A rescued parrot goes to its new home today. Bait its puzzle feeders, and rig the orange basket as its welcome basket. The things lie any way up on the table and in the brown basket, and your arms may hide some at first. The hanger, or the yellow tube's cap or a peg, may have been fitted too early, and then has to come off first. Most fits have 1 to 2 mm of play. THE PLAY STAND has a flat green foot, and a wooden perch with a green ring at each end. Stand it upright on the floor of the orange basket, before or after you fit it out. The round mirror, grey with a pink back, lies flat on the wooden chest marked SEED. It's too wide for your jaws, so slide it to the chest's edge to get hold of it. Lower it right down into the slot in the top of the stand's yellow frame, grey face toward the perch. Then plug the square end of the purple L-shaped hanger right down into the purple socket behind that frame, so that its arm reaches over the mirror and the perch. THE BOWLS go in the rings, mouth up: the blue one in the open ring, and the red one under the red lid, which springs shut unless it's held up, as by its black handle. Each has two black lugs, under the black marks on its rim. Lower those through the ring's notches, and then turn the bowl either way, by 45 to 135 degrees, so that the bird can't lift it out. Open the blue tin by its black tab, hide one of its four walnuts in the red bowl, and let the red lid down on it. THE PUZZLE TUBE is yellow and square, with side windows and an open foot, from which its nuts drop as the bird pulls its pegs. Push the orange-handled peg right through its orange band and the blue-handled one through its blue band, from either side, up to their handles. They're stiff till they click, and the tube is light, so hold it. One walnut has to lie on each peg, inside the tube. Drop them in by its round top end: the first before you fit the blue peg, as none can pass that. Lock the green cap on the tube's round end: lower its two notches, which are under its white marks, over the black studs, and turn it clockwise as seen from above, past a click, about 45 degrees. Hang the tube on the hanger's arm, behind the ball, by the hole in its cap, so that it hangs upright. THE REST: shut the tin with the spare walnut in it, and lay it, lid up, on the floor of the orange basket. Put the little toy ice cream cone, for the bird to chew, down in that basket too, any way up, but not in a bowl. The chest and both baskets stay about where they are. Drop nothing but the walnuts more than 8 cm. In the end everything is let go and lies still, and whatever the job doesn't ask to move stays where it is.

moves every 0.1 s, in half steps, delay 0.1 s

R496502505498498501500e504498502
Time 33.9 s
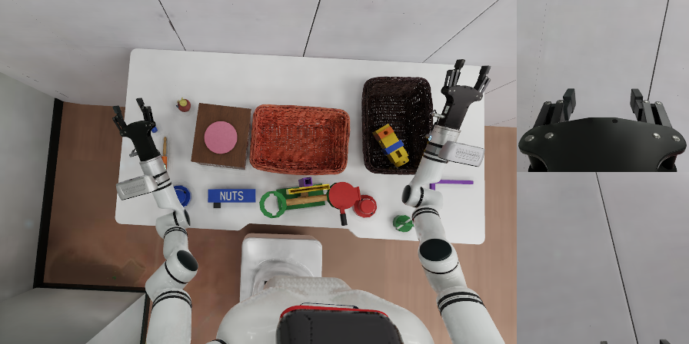C586 R622663323520463591598515484059e593655214 L416679305470469590595483525059e455661206

R483506521495490503500e513492508
R462514541489478505500e528480517
R445520555483470506500e545466525
R437522560478464507500e557454532
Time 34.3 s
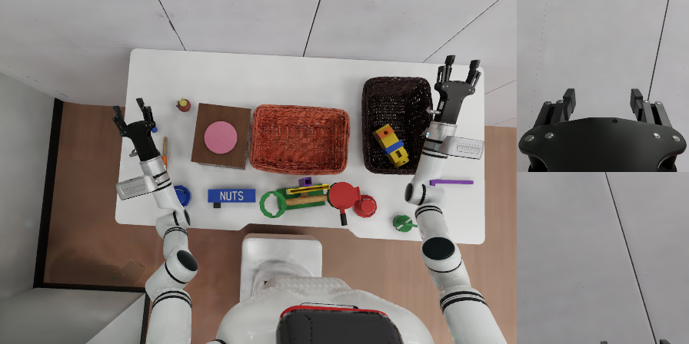C586 R617666328512469594598519494059e595653216 L416679305470469590595483525059e455661206

R426530555472460509500e570438538
R426534544468460506500e582422542
R433526529466462506500e571422532
R443532511462466501500e562420526
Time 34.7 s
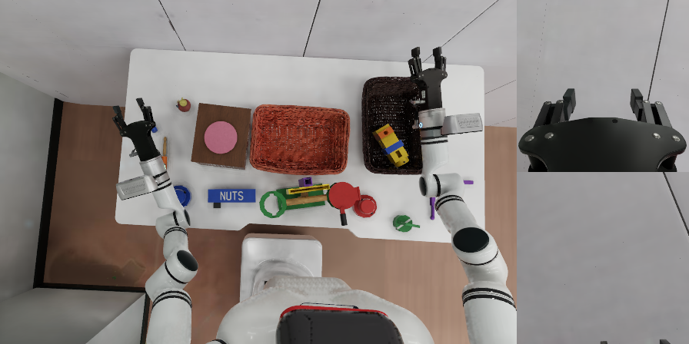C586 R600674338485490598595528517059e606643222 L416679305470469590595483525059e455661206

R446536490461468499500e556418521
R465532475463474498500e548420514
R475530466465478497500e542424509
R487524461468482495500e535432503
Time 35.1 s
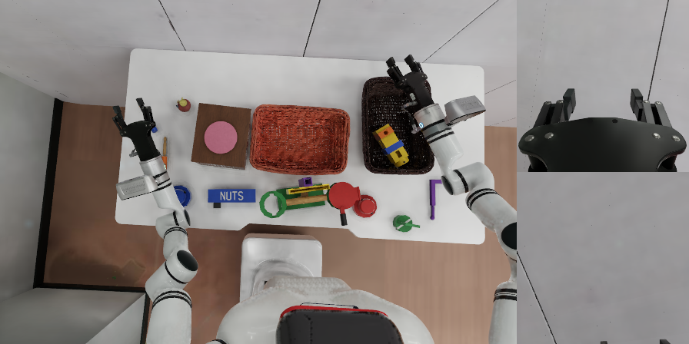C586 R589682335466513593589535528059e616629225 L416679305470469590595483525059e455661206

R495518463475488495500e529440500
R501512468481492496500e521454499
R503506479489496498500e513472498
R505500492e506486498
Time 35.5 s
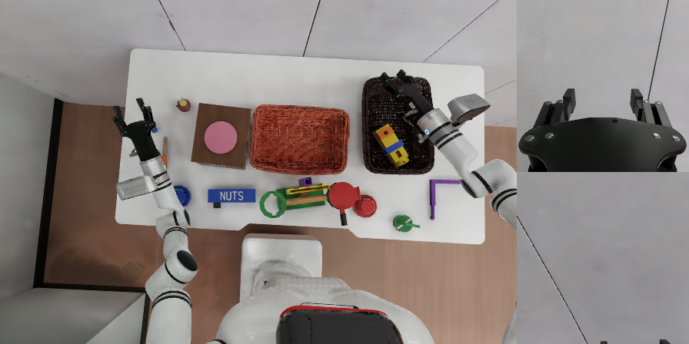C586 R587687327457532584587539529059e621618226 L416679305470469590595483525059e455661206

hold
hold
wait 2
L496506505497500499500e495498503
L483522518491502497500e482492509
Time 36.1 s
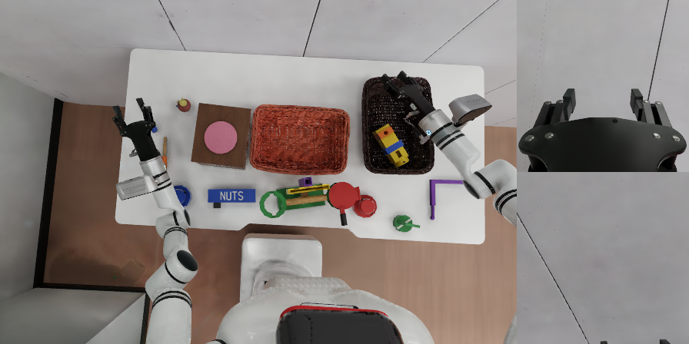C586 R587687327457533584587539529059e622616226 L416680305470469590595483525059e454661206

L467542534480504491500e463480520
L450556547472506490500e446468531
L437566550465506487500e431452538
L428566547460504483500e422438541
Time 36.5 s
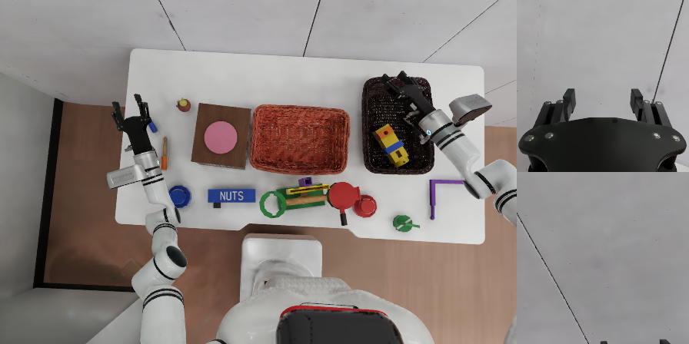C586 R587687327457533584587539529059e622616226 L409690312472486595595480525059e447657210

L423566536456502483500e418424542
L427554526456502481500e421414537
L427542509456498481500e430408532
L441532493456496481500e434400527
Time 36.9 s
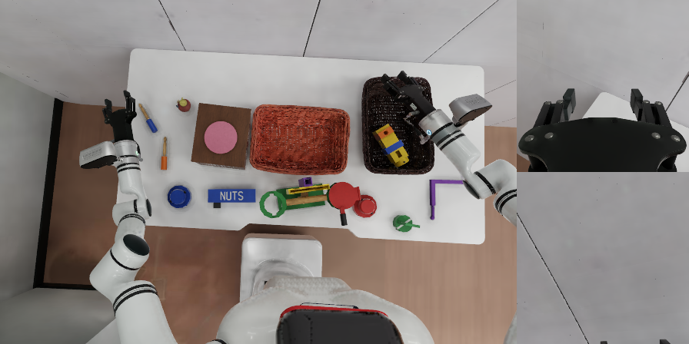C586 R587687327457533584587539529059e622616226 L395706317474521594592475531059e433643217

L450514482462496482500e443398518
L464502474466496484500e453404509
L474496467470496486500e462410504
L485488469475496488500e472422501
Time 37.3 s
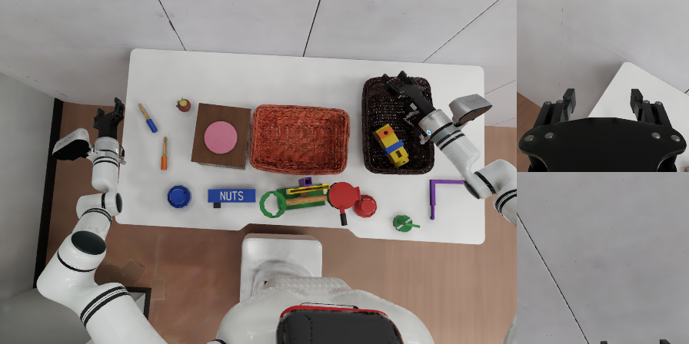C586 R587687327457533584587539529059e622616226 L388711312476549584587472541059e422625220

L489486476481496493500e482440498
L496488486491498497500e489464498
L497492495e496484498
hold
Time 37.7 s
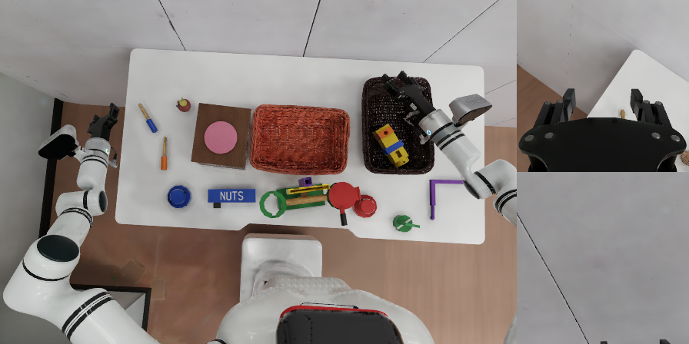C586 R587687327457533584587539529059e622616226 L386709308477559577585473546059e418614220

hold
hold
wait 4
R492494488501494497460 L513502484496504501500
R485488477504486495460 L528504465494510502500
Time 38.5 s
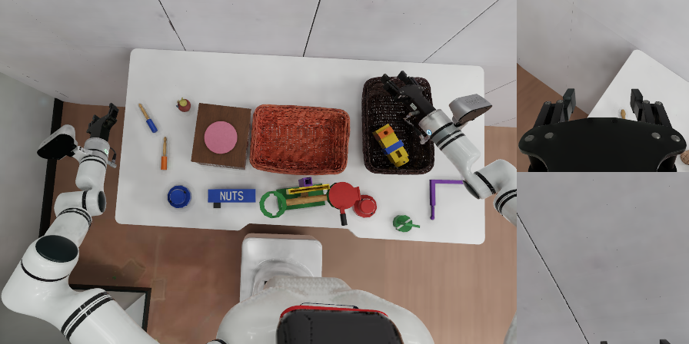C586 R587687327457533584587539529059e622616226 L386709308477559577585473546059e418614220

R478478467506480494471 L535504451492512503500
R477476460506478494490 L537504443491514504500
R478476462506478494500 L536504445491514504500
R479476461507478493500 L537500447492514505500
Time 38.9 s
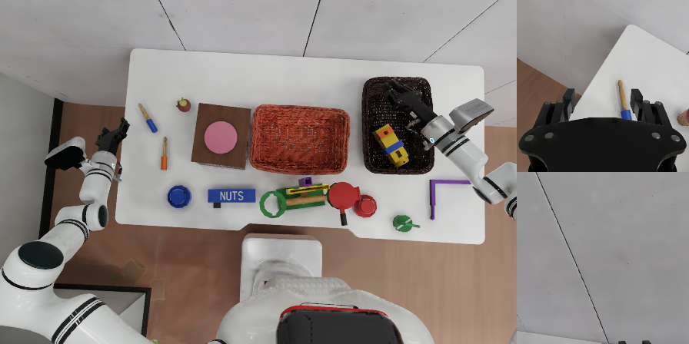C586 R583684319447533578584534542019e624612225 L394711297483565575590478539059e416608218

R477476458507478493500 L540502445491514504500
R478478459507478493500 L539504446491514501500
R478478459507478493500 L537502447491516504500
R476478456506476494500 L537504440492516505500
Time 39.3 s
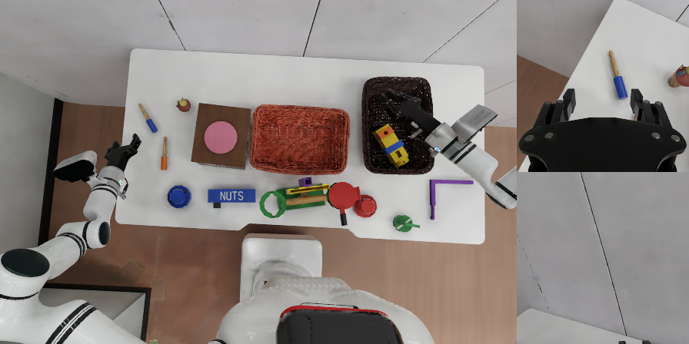C586 R579681312439533572579528555019e626608224 L401712288489569572593482531059e415603217

R477478458506478494500 L537504443491512504500
R480478458507478493500 L535504444491512504500
R479480454507478493500 L537504443491514504500
R480480455506478494500 L536504445492514503500
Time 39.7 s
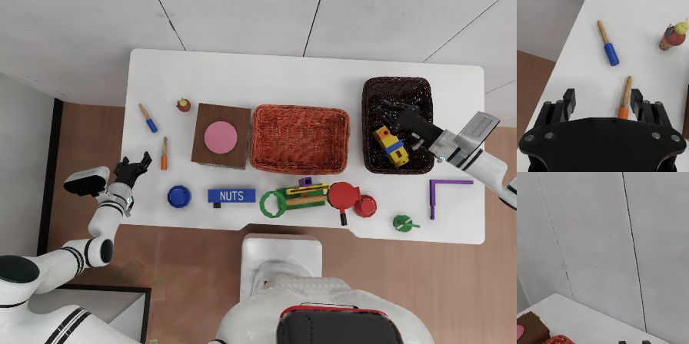C586 R574677302429534562569521569019e627604223 L410713274494574567597489521059e414599215

R479480454506478494500 L538504444491514504500
R481480453506476494500 L537506440491514504500
R482482454506478494500 L537504443491514504500
R483482456508478495500 L535504444491514504500
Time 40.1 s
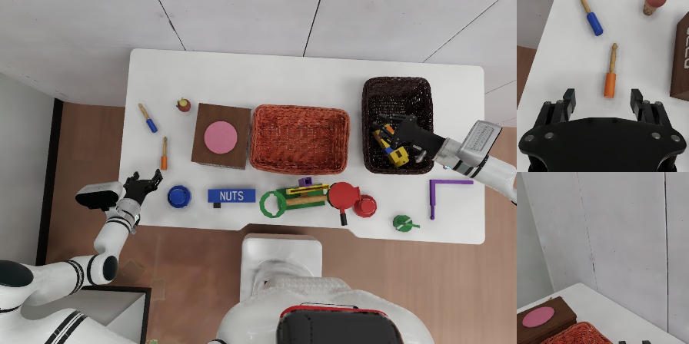C586 R570673292421535551558515580019e628600222 L418714262499578562599493510059e414596214

R482480450506476494500 L536506438491514504500
R483482452506478494500 L535504444492514503500
R484480453507478493500 L534506442491512504500
R487484454506480494500 L530506447491512504500
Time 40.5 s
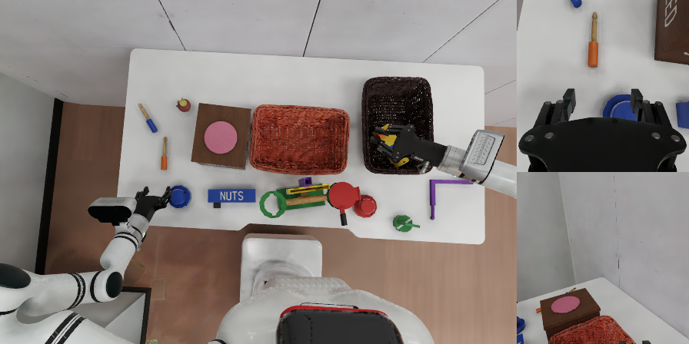C586 R567670284417536541547509588019e628596221 L424715252503582557600495501059e413596213

R489484462504482495500 L530506454491510501500
R491488472503486498500 L522504469496508501500
R492490474503488498500 L516508480498506501500
R492492474504488495500 L512512485497504502500
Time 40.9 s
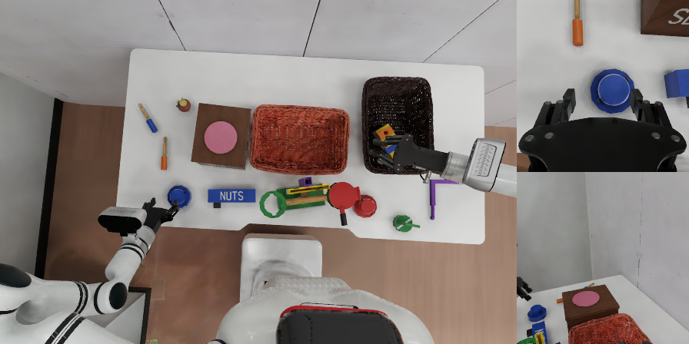C586 R565668276413538532537505593019e627592221 L430716243505585552600498494059e413596213

R494492476502488496500 L512512485
R495492482503490498500 L511508491497502499500
R496496483502492499500 L509508492
R495494484502494499500 L508508490498504501500
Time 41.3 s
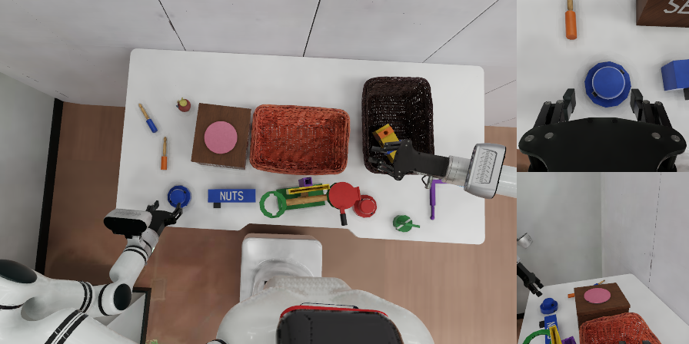C586 R564667271412540526529502596019e627590220 L432718240506586551600498491059e414598214

R495494484502494499500 L506508491
R497496485501492497500 L506508491497502499500
R498498489 L505506492
R497496495 L502504496
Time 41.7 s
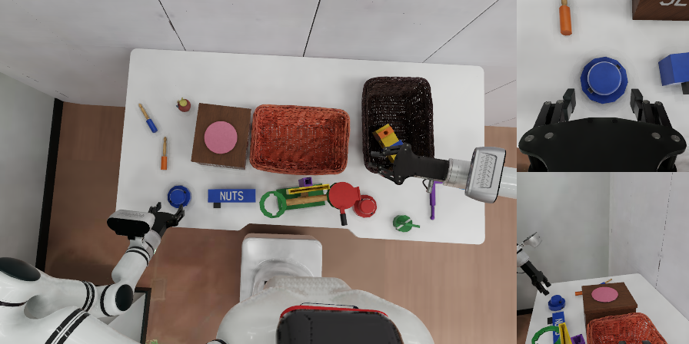C586 R563666269412541523525501597019e627589220 L433719239506586550599499490059e414599214

R499498498
hold
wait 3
L502522513500504500500
L504538524501508502500
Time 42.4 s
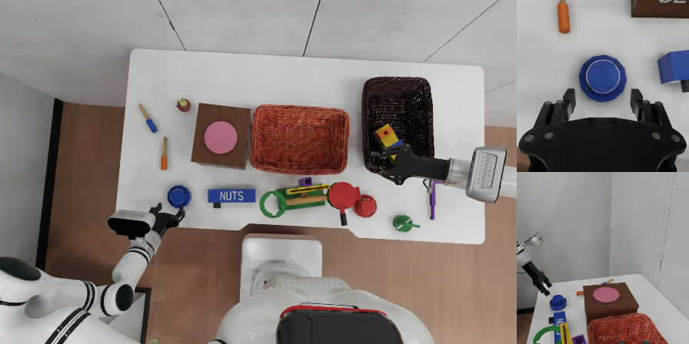C586 R563665268412541522524500597019e627589220 L433720239507587549599498489059e414600215

L505538523500508500500
L506532517499506498500
L504526514
L507522510
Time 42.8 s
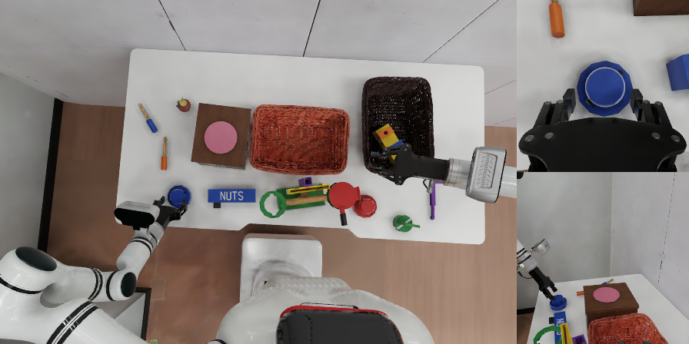C586 R563665268411541522524500597019e627589220 L433726243509587549599499485059e415605217

L504516507
L503512505
L502512506
L502514506
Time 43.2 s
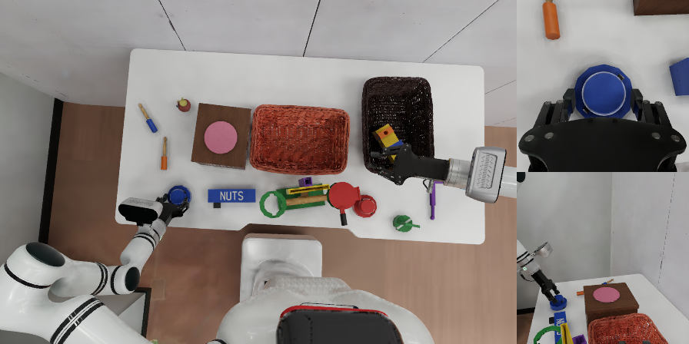C586 R563666268411541522524501597019e627589220 L434730245509587549599499484059e416608218

L502514506
L502514503
L503508501
L502504499
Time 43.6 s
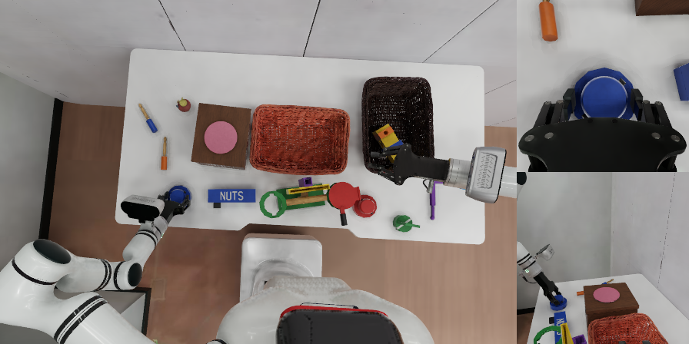C586 R563666268411541522524501597019e627589220 L434732247509586549599499484059e417610219

hold
hold
L502500499498500501460
L502500499498500501460
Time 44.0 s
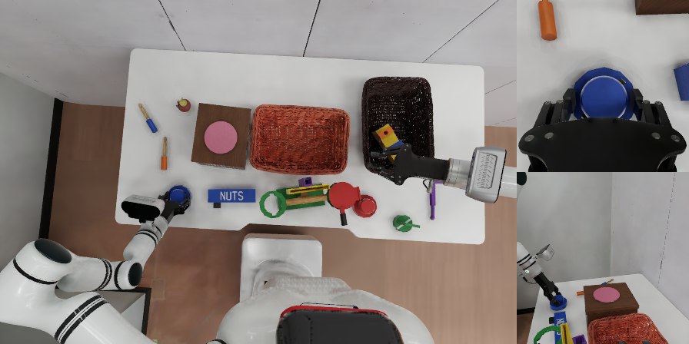C586 R563666268411541522524501597019e627589220 L434732247509587549599499484053e417610219

L502500499500502500460
L499500498500502500460
L497500499500500500460
R500498500504500502500 L497490499
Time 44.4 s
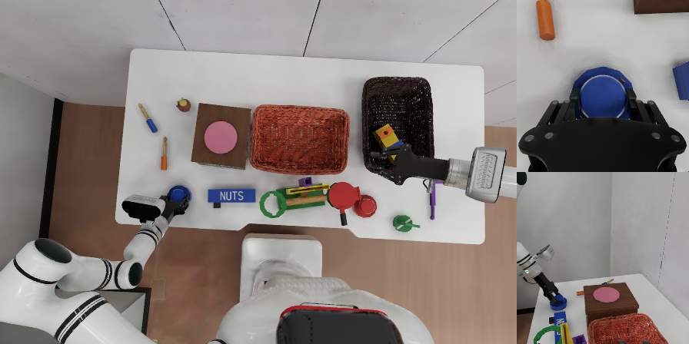C586 R563666268411541522524501597019e627589220 L435733246510587549599499483047e417610219

R499496503505502504500 L497480499
R497494507505502504500 L505456504
R496494505505502504500 L512438507499500498490
R497494507506502506500 L530438514495498489490
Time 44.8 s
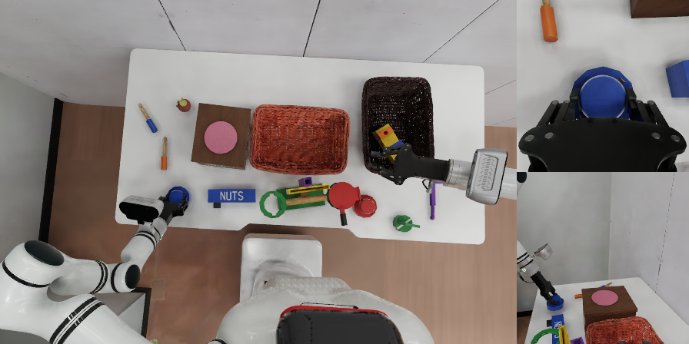C586 R563665269411539523525499597019e627589220 L435729246509587548599498484047e417606219

R497494507506502506500 L545446518492496484490
R498496504505500504500 L540462517494498487490
R496494505508500505500 L545468518493498486490
R495492508509502506500 L556470516490496480490
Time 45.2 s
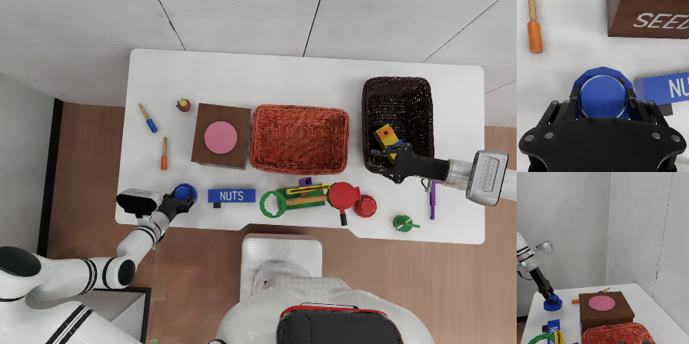C586 R562664270410535525526496597019e628591220 L443718248517589543598487488047e418593219

R497492507506502506500 L562468522491498479490
R497494507506502506500 L557468518490498480490
R497492507509502506500 L559468517490498480490
R497492507508502505500 L555468519491498482490
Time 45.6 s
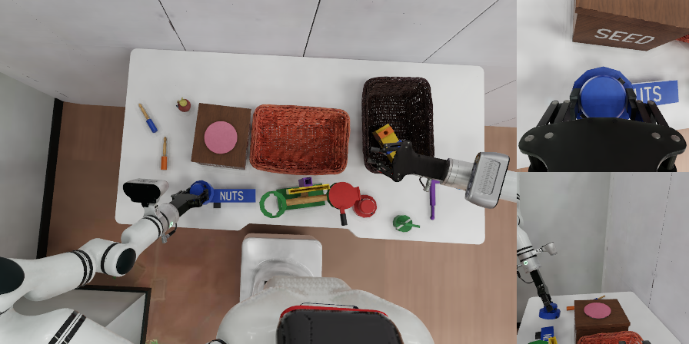C586 R562663271409531528527493596019e629593219 L455713250528588537596473493047e418588217

R499494506506500506500 L548472514490498485490
R497494507506500506500 L539476508491498487490
R498496504505502504500 L535478506491496487490
R496492505505502504500 L531482504488496486490
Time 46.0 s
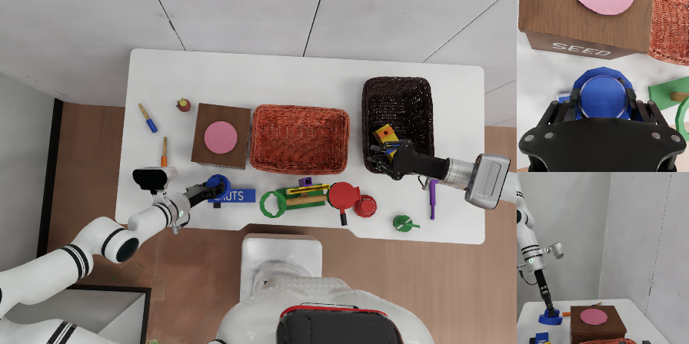C586 R561662272408526530528489596019e630596219 L469705255540586532591458497047e414588211

R499492506506502506500 L538480504486494483490
R498492508509502506500 L550478503484490479490
R497492507509502506500 L559472509484492479490
R497492507508502505500 L560466516487494480490
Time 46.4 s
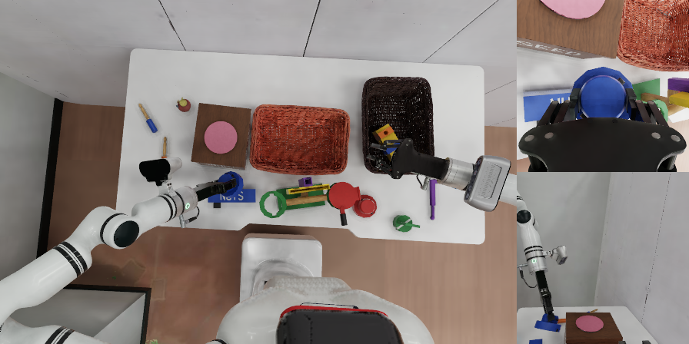C586 R561661273408523531529487595019e630597219 L477701257549583528586449503047e410595206

R499492506506502506500 L563462516489496479490
R497492507506500506500 L564462518489496479490
R498496504505500504500 L538478511494498487490
R498496504505502504500 L538476511494498487490
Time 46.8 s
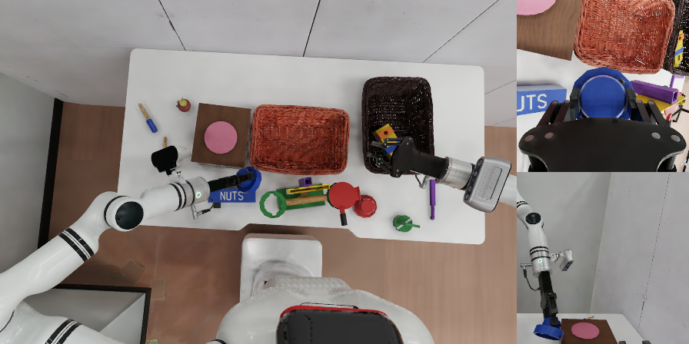C586 R560659274407518533530484594019e630600219 L489693260560577522577437512047e410598208

R498494504505502504500 L548468514489496483490
R496492505506500506500 L562460522489496479490
R496494505505500504500 L539476513493498486490
R496496505505502504500 L539474513493498486490
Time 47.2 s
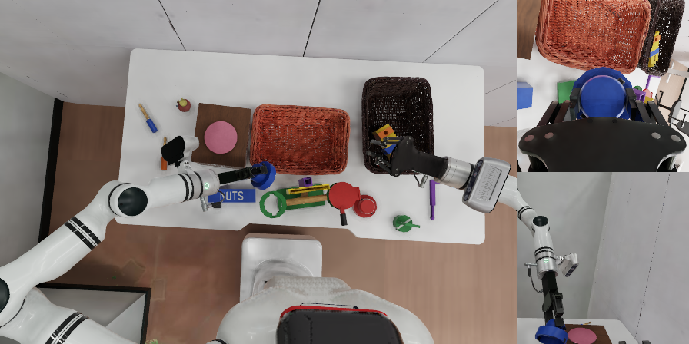C586 R560658275407514534531482593019e631602219 L499687263568571519568429519047e412602212

R496494505507502503500 L547466517489496483490
R496494505505502504500 L560456523489494479490
R498494504 L539474513494498487490
R496496505504500502500 L536474512494498487490
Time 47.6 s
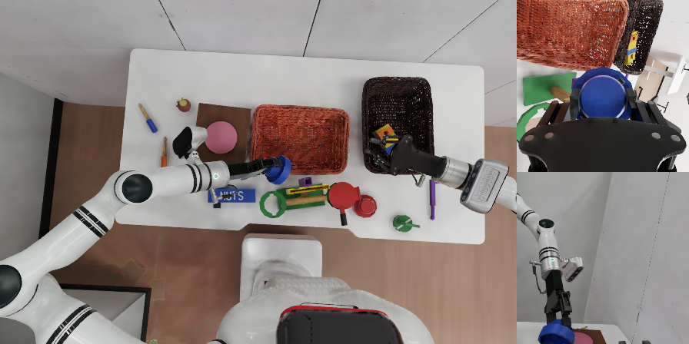C586 R559658275407512535532480593019e631603219 L507681266575564517559424526047e414605215

R494494506507500503500 L547464517489496483490
R493494507505502504500 L560454523489496479490
R495496503 L538472514494498487490
R495498503503500501500 L538472514494498487490
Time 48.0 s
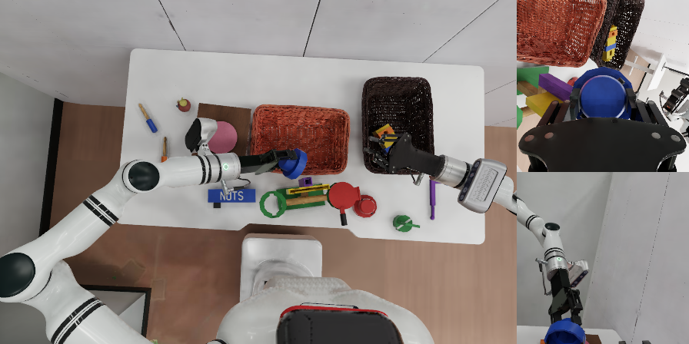C586 R558657276407509535533479592019e630604219 L517673269582555515549419532047e417609219

R493498507504500502500 L546462520491496482490
R491496508 L555456522489496479490
R493496504 L536472512491498487490
R495498503 L529478512493498490490
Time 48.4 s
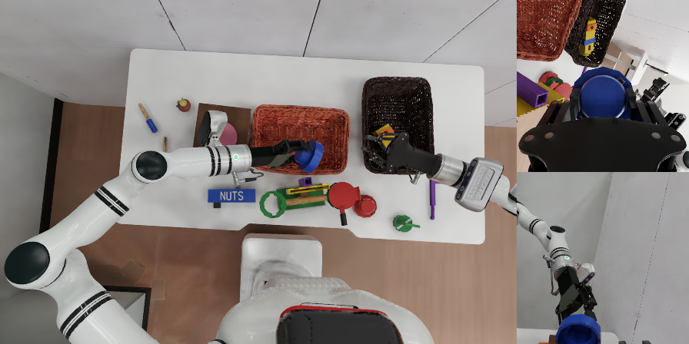C586 R557657277407508535533478592019e630605220 L525667272587547514538416539047e420612222

R493498504503502501500 L528476513495498489490
R493498504 L527476511496498491490
R496498505 L522482507496498493490
R498498504 L518484510498498494490
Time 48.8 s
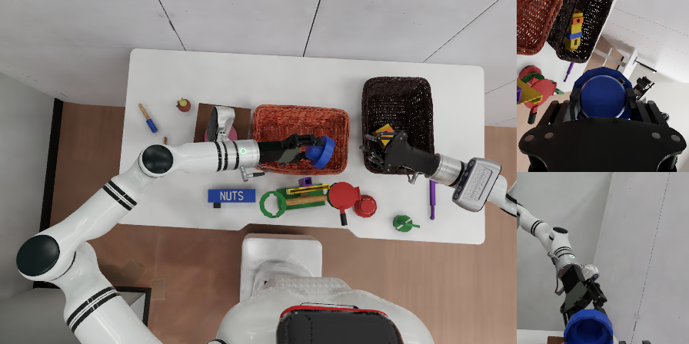C586 R556657277407507536534478591019e630605220 L530662274590541513532416543047e422614224

R498496504 L515488509498498494490
R498496504503500501500 L512490507
R498498504 L512490507498498497490
R497498502 L512488507497498495490
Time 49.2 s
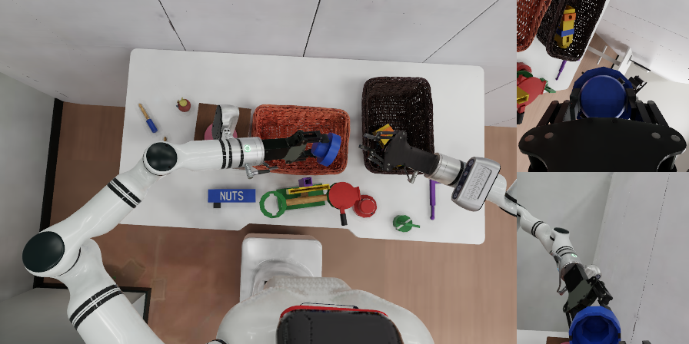C586 R556656278407507536534477591019e630606220 L533660275591538514529415545047e423615225

L512490507
L508494505
L504498502
hold
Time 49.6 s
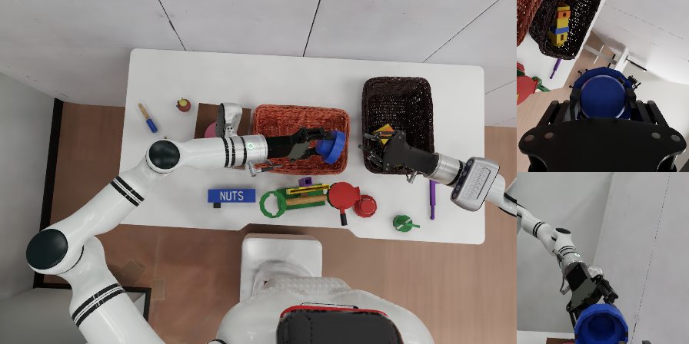C586 R555656278407506536534477591019e630606220 L535658276592537514527415546047e424615226

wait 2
R479502509504500502500
R464506514506500506500
R460508512503498505500
R468506509
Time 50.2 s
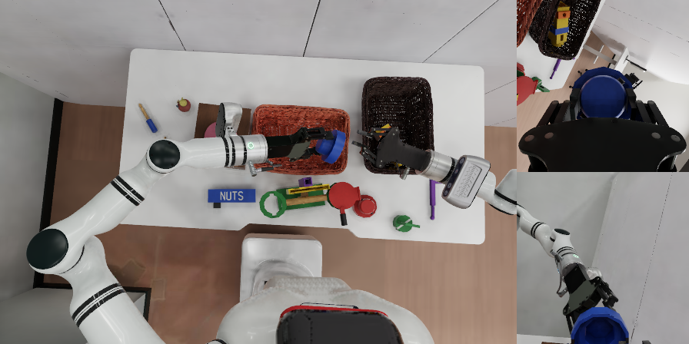C586 R551657280407504536534475590019e628608222 L535659277592537514527415546047e424615226

R472502509
R476502506499500503500
R485502503
R487502502
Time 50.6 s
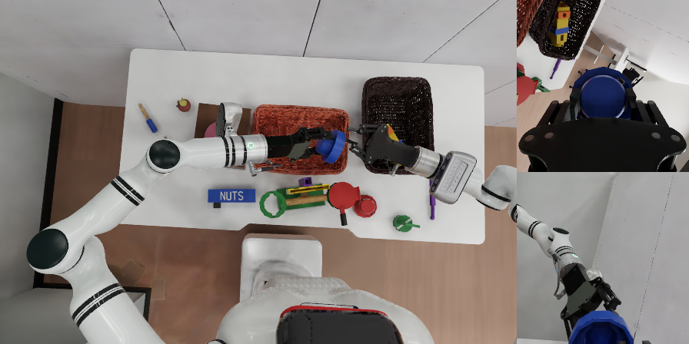C586 R546657281407502536534475590019e626610224 L535659277592537514527415546047e424615226

R486502504
R483500504
R483500504
R487500502
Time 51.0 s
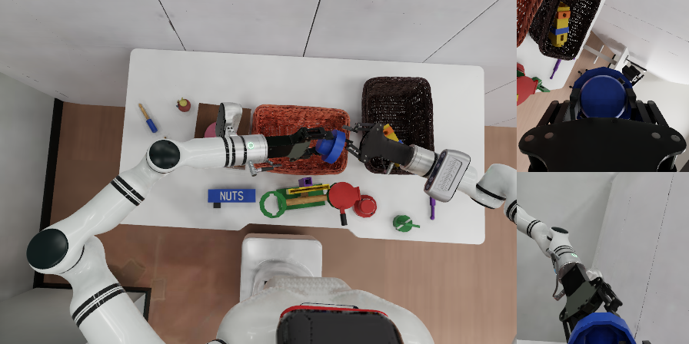C586 R544657283407502536535475590019e625610224 L535659277592537514527415546047e424615226

R493502500
hold
hold
hold
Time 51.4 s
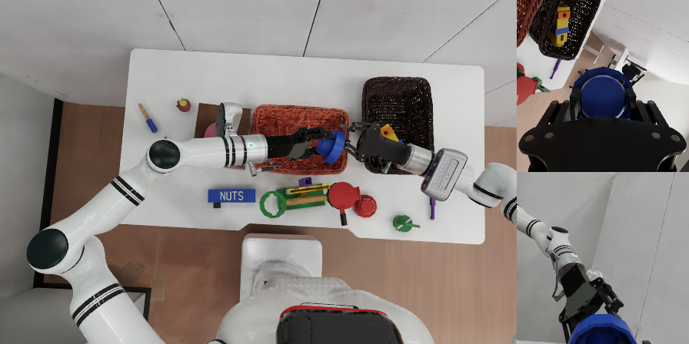C586 R543657283407502536535475590019e624610225 L535659277592537514527415546047e424615226

R497500499500500500482
R499500498500500500482
R499500498500500500491
hold
